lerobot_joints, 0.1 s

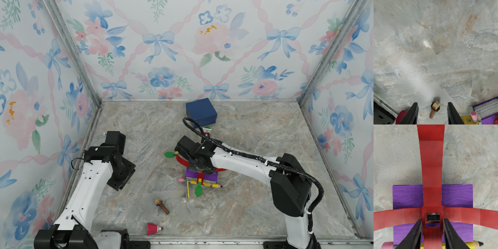R joints 54 116 93 -56 22 62, 300 9 83, 39 -7 -92, -17 -99 0, 28. L joints -1 68 56 -67 0 -60, 218 300 124, 16 -1 -99, 85 -51 14, 37. Camera -119 70 881, 62 0 -78, 0 -100 0
{"right_j1.pos": 54.4, "right_j2.pos": 115.6, "right_j3.pos": 92.7, "right_j4.pos": -55.9, "right_j5.pos": 21.5, "right_j6.pos": 62.1, "right_grip.pos": 30, "left_j1.pos": -0.9, "left_j2.pos": 68.1, "left_j3.pos": 55.9, "left_j4.pos": -67.4, "left_j5.pos": 0.3, "left_j6.pos": -59.7, "left_grip.pos": 41}

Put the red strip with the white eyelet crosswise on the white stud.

{"right_j1.pos": 54.1, "right_j2.pos": 115.8, "right_j3.pos": 92.3, "right_j4.pos": -55.8, "right_j5.pos": 21.2, "right_j6.pos": 61.7, "right_grip.pos": 26, "left_j1.pos": -0.9, "left_j2.pos": 68.1, "left_j3.pos": 55.9, "left_j4.pos": -67.4, "left_j5.pos": 0.3, "left_j6.pos": -59.7, "left_grip.pos": 42}
